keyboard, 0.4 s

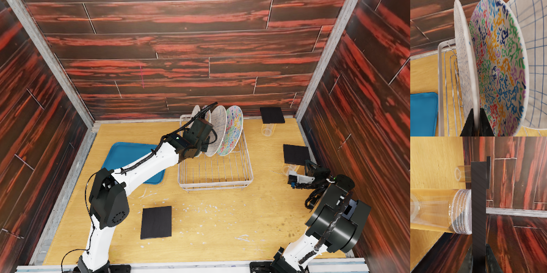R 401 759 479, -11 17 98, -1 -99 17, 13. L -46 698 576, 5 62 78, 97 14 -18, 6. Camera 898, -2 77 64, 100 2 0

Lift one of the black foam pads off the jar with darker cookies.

R> a1 r7 s1 k2 j2 x13 L> a2 r4 s1 k1 x6
